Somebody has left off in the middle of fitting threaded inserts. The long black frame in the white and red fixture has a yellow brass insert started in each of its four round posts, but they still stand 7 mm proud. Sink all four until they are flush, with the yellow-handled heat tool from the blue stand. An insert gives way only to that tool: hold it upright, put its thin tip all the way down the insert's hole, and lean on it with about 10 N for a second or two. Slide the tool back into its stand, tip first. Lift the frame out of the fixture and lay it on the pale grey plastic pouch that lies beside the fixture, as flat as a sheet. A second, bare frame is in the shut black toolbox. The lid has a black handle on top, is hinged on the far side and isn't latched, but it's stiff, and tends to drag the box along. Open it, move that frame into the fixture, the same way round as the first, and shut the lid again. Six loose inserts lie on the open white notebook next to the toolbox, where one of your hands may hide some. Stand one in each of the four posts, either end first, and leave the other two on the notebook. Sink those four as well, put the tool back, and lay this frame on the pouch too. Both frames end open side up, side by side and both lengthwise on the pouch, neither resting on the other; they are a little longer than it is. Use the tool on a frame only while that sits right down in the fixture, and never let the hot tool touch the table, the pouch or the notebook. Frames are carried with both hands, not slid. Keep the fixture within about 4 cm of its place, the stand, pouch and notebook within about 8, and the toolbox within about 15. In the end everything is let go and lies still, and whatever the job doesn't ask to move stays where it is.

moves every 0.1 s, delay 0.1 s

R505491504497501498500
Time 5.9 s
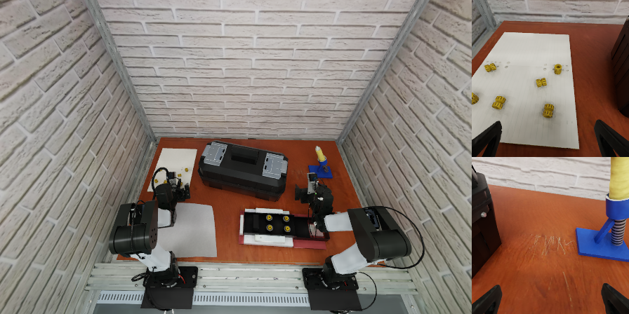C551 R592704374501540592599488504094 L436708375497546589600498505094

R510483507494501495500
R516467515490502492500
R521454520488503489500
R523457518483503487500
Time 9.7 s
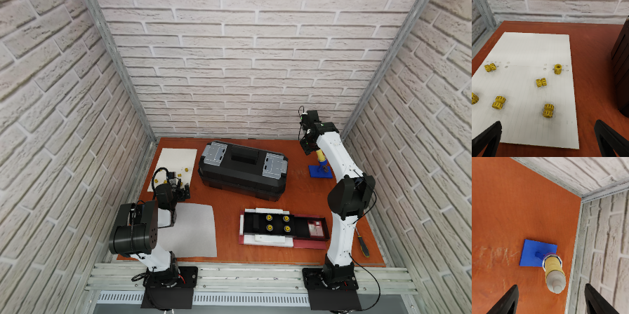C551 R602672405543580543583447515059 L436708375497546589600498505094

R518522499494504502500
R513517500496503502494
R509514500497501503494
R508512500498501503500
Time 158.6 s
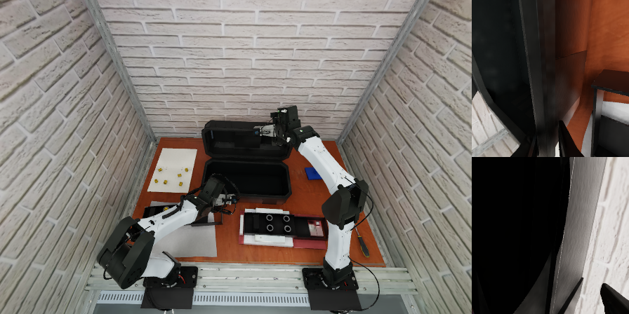C551 R549650417486555582492417555092 L481701358503575566495566425019

R503540498496500498500 L499502502
R505531492495501497500 L499501503
R506533487492501497500 L500501503
R506535478489501496500 L500501503
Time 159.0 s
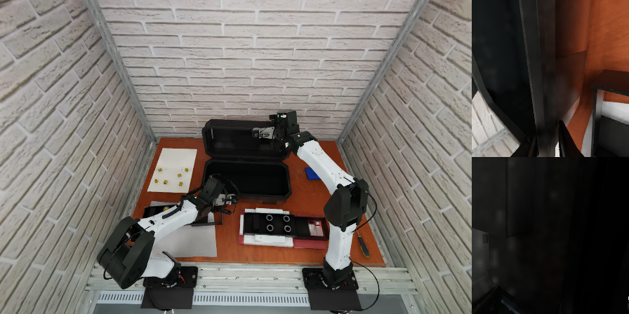C551 R548652418484550585493413549093 L481701358503575566495566425019

R505536470487501495500 L500501503
R506537462485502495500 L500501503
R505529461487502496500 L500501504
R503523451487501496500 L500501503
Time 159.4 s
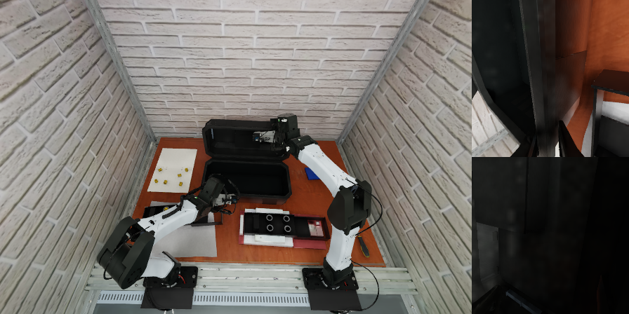C551 R550655415486551585493414550093 L481701358503576565495566425019

R501523443486500496500 L500502503
R500525437486500495500 L500502503
R500528434485499495500 L500502503
R501531446485500495500 L500502503
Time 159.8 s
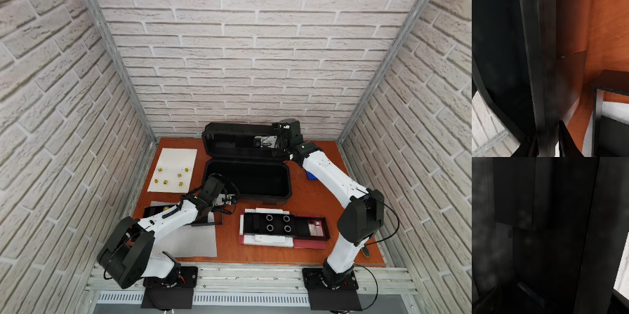C551 R550652402486551585494414550093 L481701358504576565494565424019

R501535446485499495500 L500502503501499500528
R501538444485500494500 L500502503500499500528
R502539449485499494500 L500502503500499500523
R502541447485499494500
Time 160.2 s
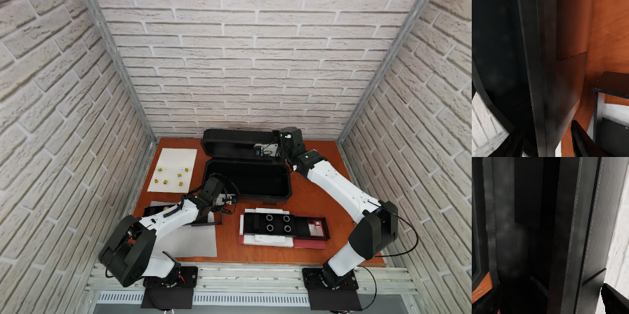C551 R549652390486551585495414551093 L481702359503576565494565424046

R502547445485499494500 L500497501
R503546451485500493500 L500496500
R503550449485499493500 L499489491
R504554449484500493500 L499481482
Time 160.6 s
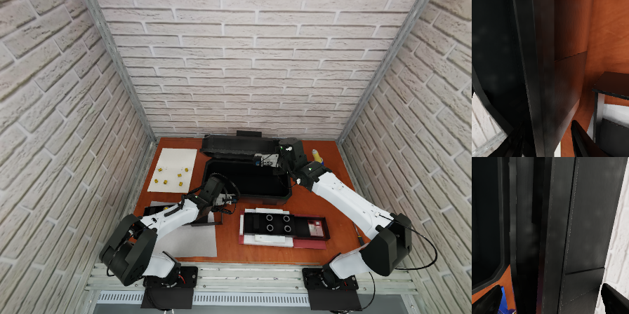C551 R548654382485552584495414552093 L481702359503576565495565424046

R505553454485499493500 L499481482
R505557453484499492500 L490478478500497500500
R505562453484499492500 L480479476499493501500
R506559459484500491500 L482483480499494502500
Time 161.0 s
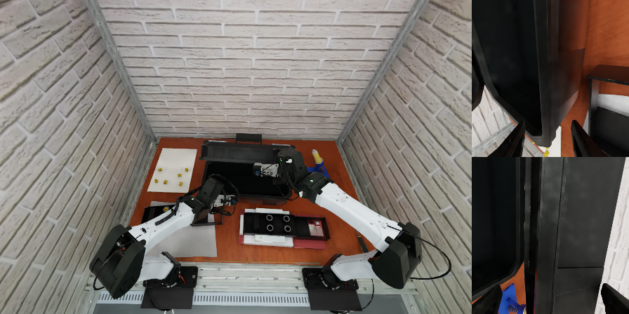C551 R547658372485552584496414552093 L480696355504575566496566425046

R507555466484500491500 L487488485499495502500
R508558469484500491500 L478492490498492502493
R508565463484499491500 L467490492498489502493
R508563465484499490500 L472488494499490500500
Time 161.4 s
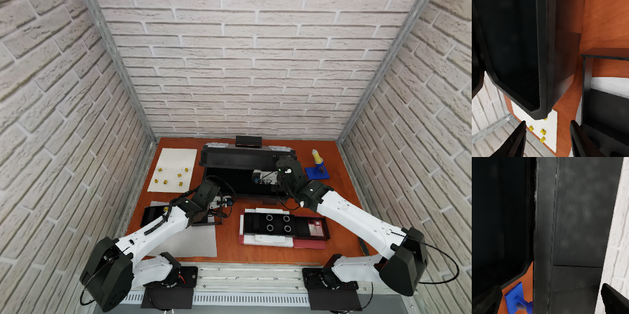C551 R546661366484551585498414551093 L473692351498575566500566425040

R508564465483499490500 L469487495500489500500
R509568467483499489500 L469488495499489501495
R510565470483499489500 L474490495499491501495
R510567469483498489500 L475488495500491500500
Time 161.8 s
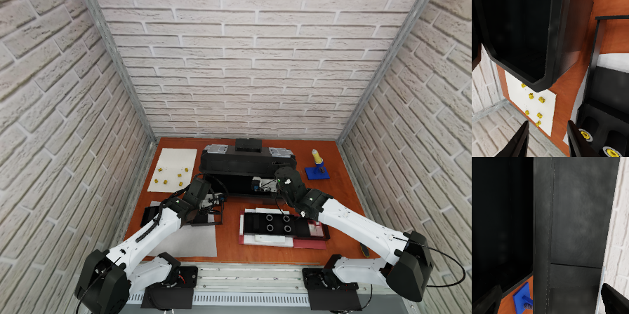C551 R545666361484550585499414551093 L464689350491575565509566425035

R511568470482499488500 L476489495500492500500
R512566472482499488500 L481491496500493500500
R512564474483499488500 L483491497500494500500
R513556478484499489500 L490493497500497500500
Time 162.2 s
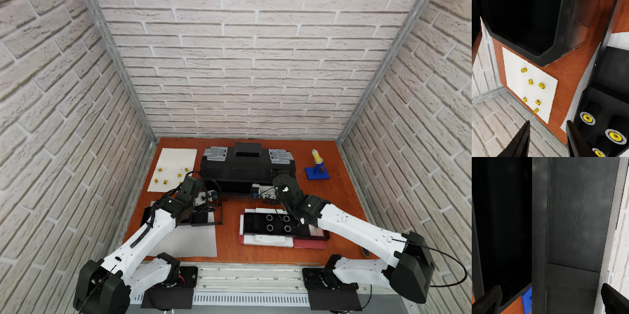C551 R545672357484554583497416554093 L458687350486575564514566426035

R512554478485499490500 L488492497500496500500
R511550479487500491500 L489491497500496500500
R511547480488500492500 L489491497500496500500
R510543482490500492500 L490492497500497500500
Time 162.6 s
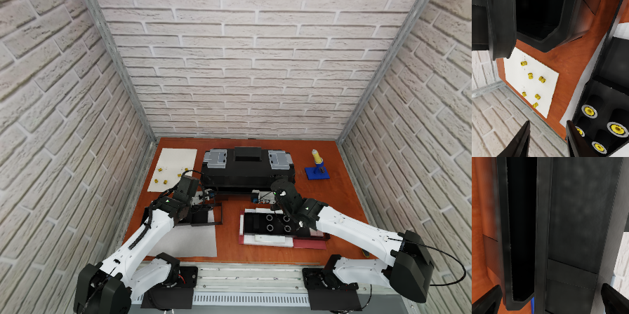C551 R546678355485558580494419558093 L455686350484575564517566427035

R510537484491501493500 L490493497500497500500
R509533485493501494500 L491493497
R509530486494501495500 L492492497500498500500
R508527488494501496500 L494492497
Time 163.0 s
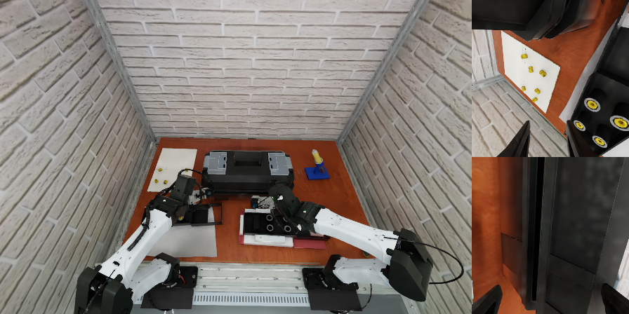C551 R546684352486562577491421561093 L451685349481575563520566427035

R508521490495501497500 L496493498
R506516492496501498500 L498495498
R506515493497501498500 L500495498
R506515493497501498500 L501495498
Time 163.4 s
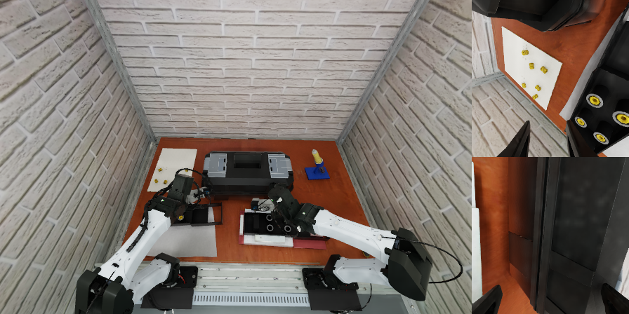C551 R546687351486563576490423563093 L450685349480575563521566428035

R506514493497501497500 L501495498
R506514493497501497500 L501495498
R506511494497501498500 L501496498
R506511494497501497500 L501498499
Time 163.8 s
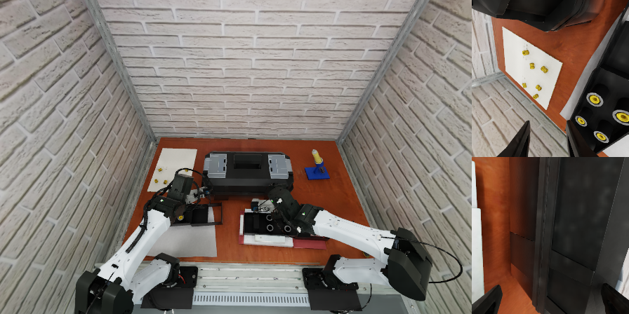C551 R546688350486563576491422562093 L450684349480575563521566428035

R506511494496500497500
R506510494496500496500
R506510495496500496500
R506510495496500496500
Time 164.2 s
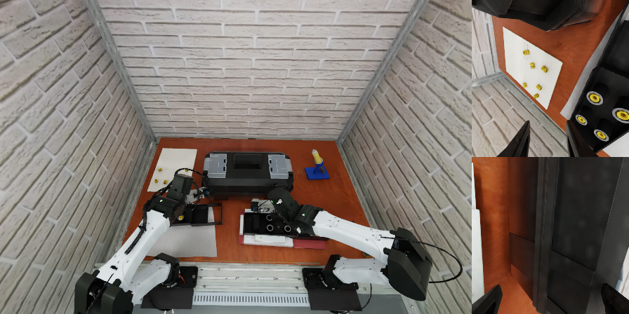C551 R546688350486562577492422562093 L450683349480575563521566428035

R505496492496500496500 L499499509499497496500
R503481489497500497500 L497498517498495493500
R507467495497504499500 L495498528496492488500
R509452506500509503500 L494499532496491485500
R506446514504510507500 L497500528497492485500
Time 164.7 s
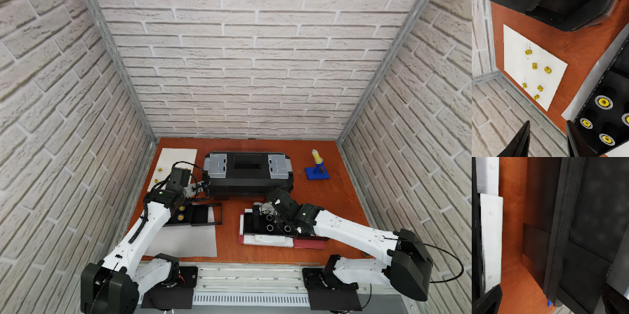C551 R549688347492569572487428568093 L448682355481578560528562427035

R511445521506513510500 L499501526497493484500
R519450526505517510500 L500501527496492483500
R520451528506517510500 L499501528496492484500
R518449530506518511500 L499505528495491483500
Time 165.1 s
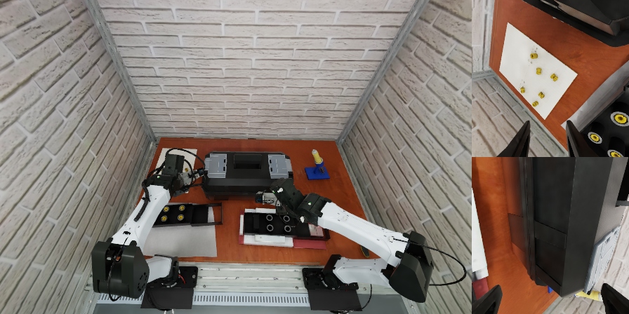C551 R553678351498570572499428570093 L446681364488582556542555428035

R519452530506518510500 L499509525495491483500
R518456529505517509500 L498510523494491484500
R520456530505518509500 L498514526494491483500
R522456531505519510500 L497518530494490481500
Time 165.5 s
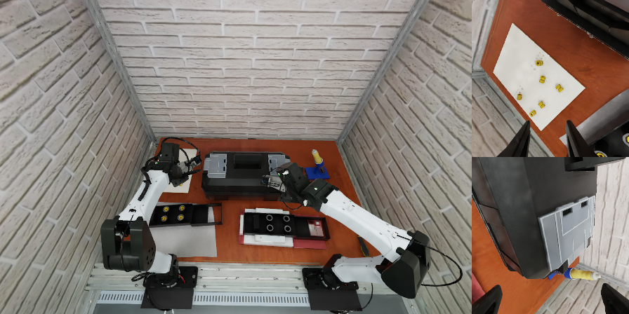C551 R561667359507570571518429568093 L444681375496586552557545431035

R519460529506517509500 L498519527494491483500
R520465529506517509500 L498525527494491483500
R521469528506517509500 L499528528495491482500
R521471529506516509500 L499528528495491483500
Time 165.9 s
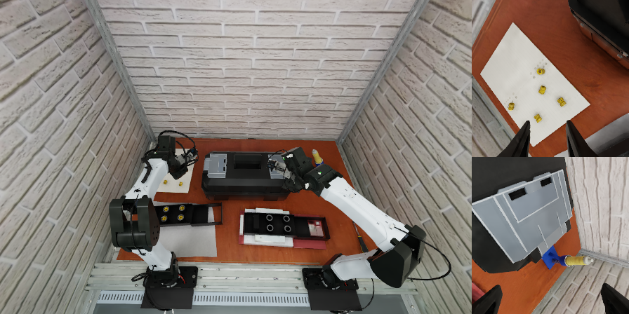C551 R568661366517572568535431564093 L443687384504588547568532434035

R521474530507517509494 L497531530495490483500
R519477529507517509494 L498531532496490483500
R516480528507516509500 L498529531497490483500
R518484529507517509494 L497532531496490482500
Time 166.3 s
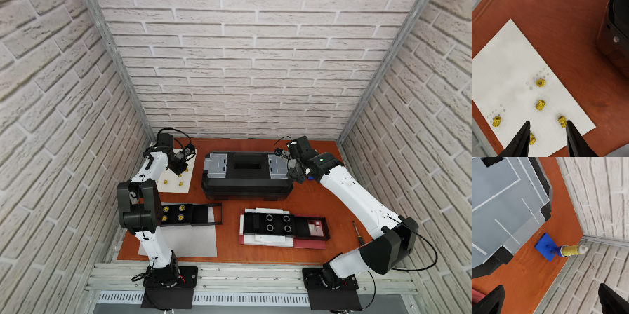C551 R575660372524573564547434558088 L441695393512589543577520439035

R520486530508518510494 L497533531496490482500
R519487530508517509500 L498531530496490483500
R521492533508518509493 L500534520497493487500
R522496536508520510493 L502536512498495490500
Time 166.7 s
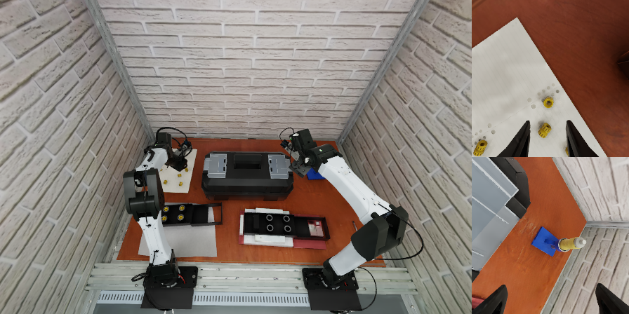C551 R582662378531575558561437549081 L439704402520589542584506446035

R518494532509516509500 L502530506499497493500
R518494531509516508494 L502523502499498495500
R515492528509514508494 L501519498497498496500
R514490530510514508500 L501517495497498496500
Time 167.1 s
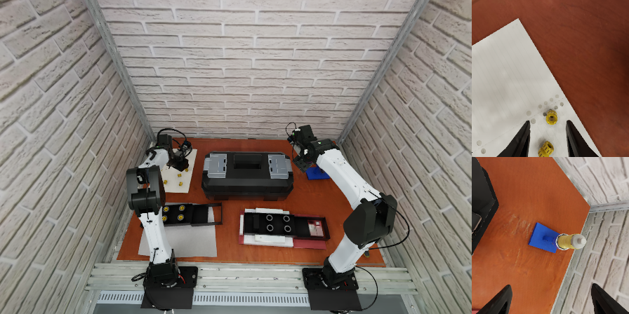C551 R588668385537578551572441538073 L440709406523587543585503447035

R513491527509512507500 L501517495496498496500
R511490524509510505495 L500517494496498497500
R508488522509508505495 L500518494496499497500
R507487521509507504500 L500516494496499497500
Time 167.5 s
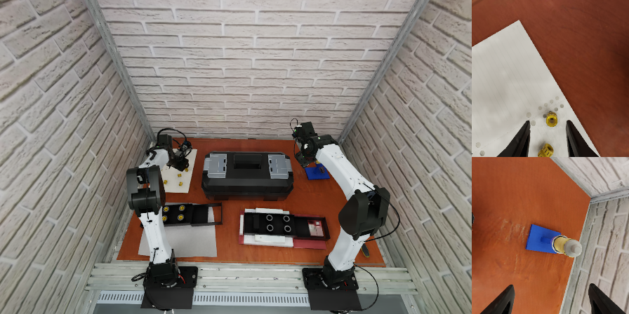C551 R593671389540579547578444528068 L440710406524587543585502448035

R507486521508506504500 L500512495497499498500
R506486520508505503500 L501504498
R506487520508505503500
R506487519508505503500 L501498501
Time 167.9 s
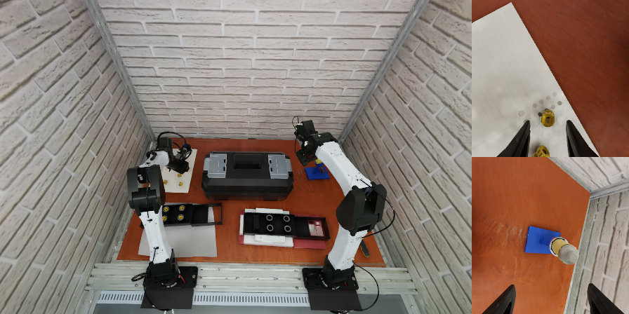C551 R595672391541580545581446523067 L440714404525588540586499449035

R505486518508504502500 L501498501
R504485516508503502500 L501498500
R502484514508501501500
R501483514508501501500
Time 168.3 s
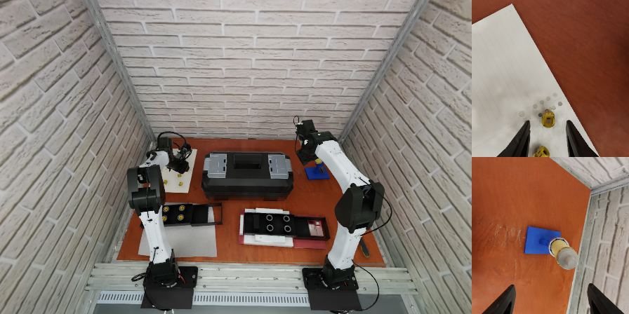C551 R596673392541580543582447520067 L440714405525588541586499449035

R501483515508501501500
R501483515508500501500
R501485513507500501500
R502490509505500500500
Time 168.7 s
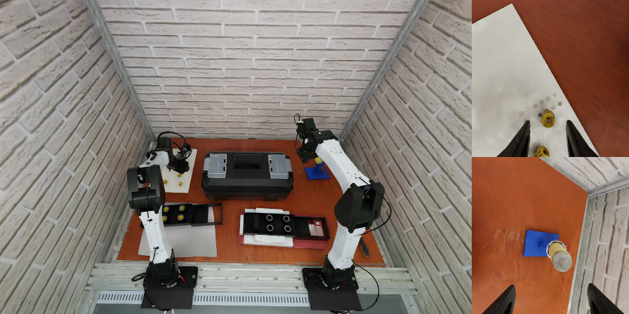C551 R596671394541579545583447518067 L440714404525588541586499449035

R500494506504500500500 L500498500
R499497504 L499498501
R500498503 L499498501
L499498501
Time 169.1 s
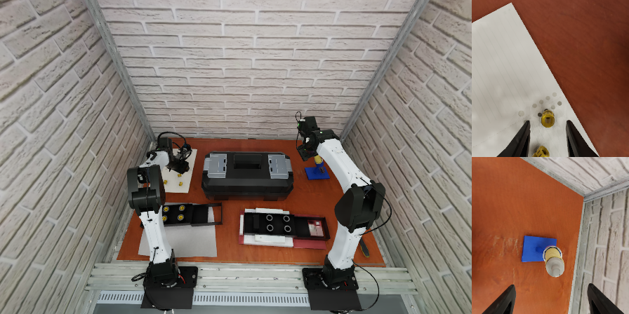C551 R596669396541578548583447515067 L440714404525588541586499449035

L500498501
L500498501
L500498501
L499498501
L499498501
L500498501
L500498501
L500498501
L499498501
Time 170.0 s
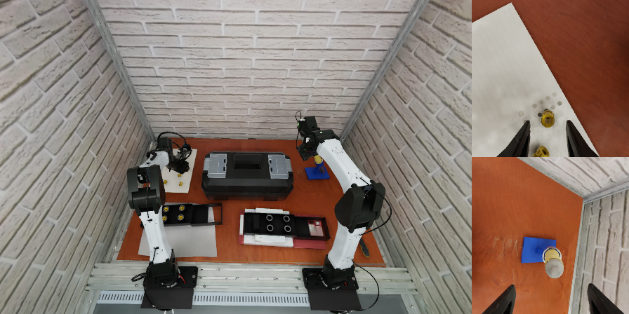C551 R596669396541577549583447515067 L440714404525588541586499449035

L500498501
L500498501
L500498501
L499498500
L499498501
L499502501
L500506501
L500509501
L500511501
L500514500
L500518499
L500520497
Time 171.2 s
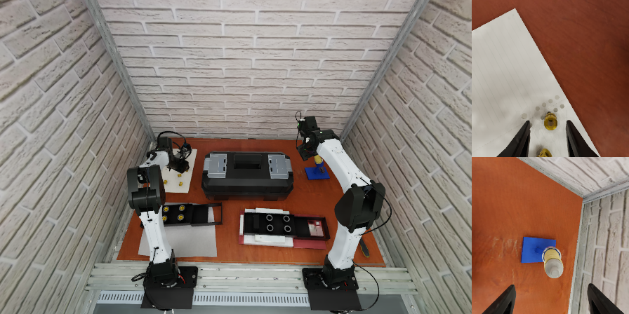C551 R596669396541577549583447515067 L440713406525587543586500449035

L500521496497500500495
L501522494497500500495
L501522494496500500500
L500522494496500499500
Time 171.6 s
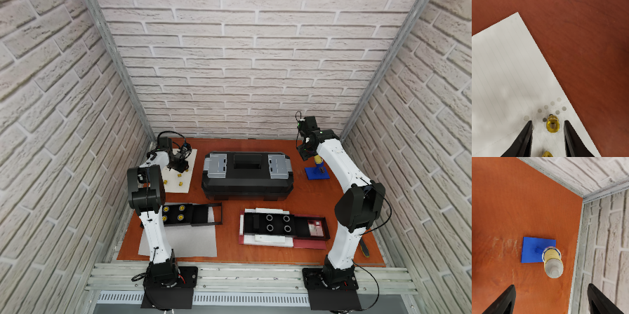C551 R596669396541577549583447515067 L440713406525586544586501449031

L500520494496500499500
L500520494496500499500
L501520494496500499500
L501519494496500499500
L501514495497500500500
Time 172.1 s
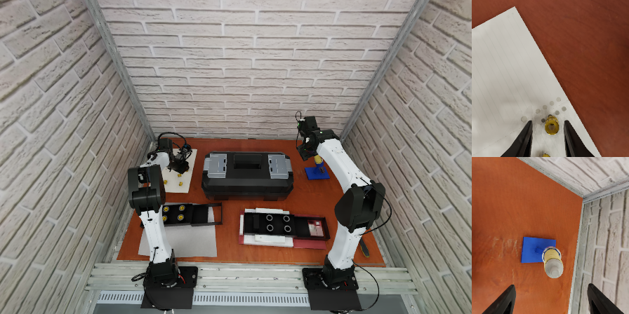C551 R596669396541577549583447515067 L440716406525587543586500449031

L501506498
hold
L499498502
L499498501500500500479
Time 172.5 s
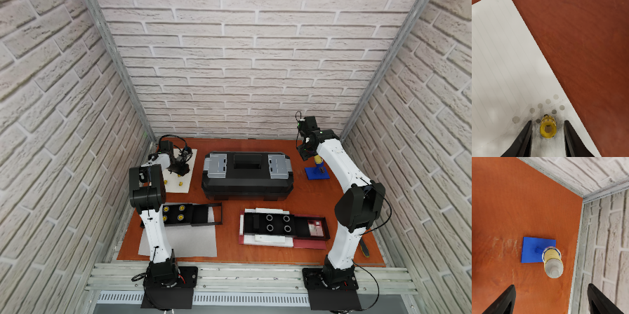C551 R596669396541577549583447515067 L440719405525588541586499449031

L499499501500500500479
L500499501500500500489
L500499501500500500495
L500499500500500500495
